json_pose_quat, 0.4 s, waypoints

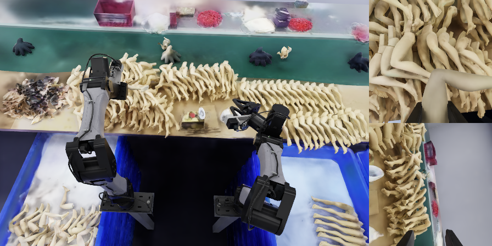R 335 -185 237, 75 65 -16, 31 -13 94, 35. L 393 273 224, 59 -8 -80, -9 -100 3, 23. Camera -192 -5 951, 52 1 -85, 4 -100 1
{"right": {"position": [0.335, -0.185, 0.237], "rotation": [0.177, 0.418, 0.635, 0.625], "gripper": 0.035}, "left": {"position": [0.393, 0.273, 0.224], "rotation": [0.029, 0.948, -0.039, 0.313], "gripper": 0.023}}

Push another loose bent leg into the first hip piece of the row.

{"right": {"position": [0.313, -0.153, 0.242], "rotation": [0.179, 0.312, 0.670, 0.649], "gripper": 0.036}, "left": {"position": [0.386, 0.213, 0.253], "rotation": [0.046, 0.939, -0.071, 0.332], "gripper": 0.000}}
